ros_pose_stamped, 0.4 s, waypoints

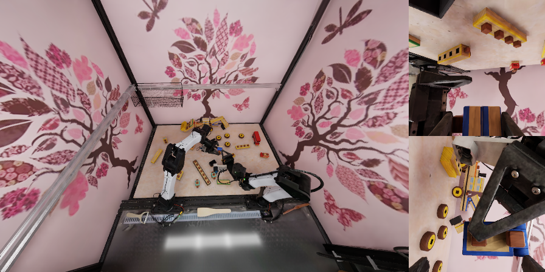R 279 -78 147, 93 33 -13, 8 16 98, 85. L 311 -45 149, -28 -75 -60, 93 -36 2, 42. Camera -140 80 871, 64 -3 -77, -4 -100 0
right_pose: {position: {x: 0.2788, y: -0.0775, z: 0.1470}, orientation: {x: 0.394, y: 0.640, z: 0.515, w: 0.413}}
right_gripper: {position: 0.0850}
left_pose: {position: {x: 0.3110, y: -0.0453, z: 0.1491}, orientation: {x: 0.741, y: 0.501, z: -0.363, w: 0.260}}
left_gripper: {position: 0.0422}

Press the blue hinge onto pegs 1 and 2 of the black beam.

right_pose: {position: {x: 0.2869, y: -0.0647, z: 0.1583}, orientation: {x: 0.384, y: 0.635, z: 0.534, w: 0.404}}
right_gripper: {position: 0.0859}
left_pose: {position: {x: 0.3022, y: -0.0480, z: 0.1471}, orientation: {x: 0.745, y: 0.496, z: -0.370, w: 0.250}}
left_gripper: {position: 0.0000}
